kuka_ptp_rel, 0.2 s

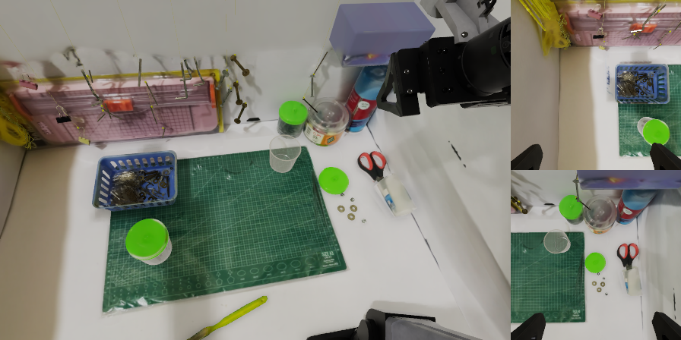R joints -14 77 99 -83 -5 -13, 280 -280 310, 48 -2 -88, 0 -100 2, 92. L joints 13 77 100 -83 7 11, 281 275 313, 49 1 -87, -1 -100 -1, 92. Camera 50 -14 558, 50 -14 -85, -16 -98 6

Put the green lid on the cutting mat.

L: PTP_REL {A1 -1.75, A2 -0.49, A3 -1.94, A4 -0.04, A5 -0.50, A6 -0.33}
L: GRIP(51.7)
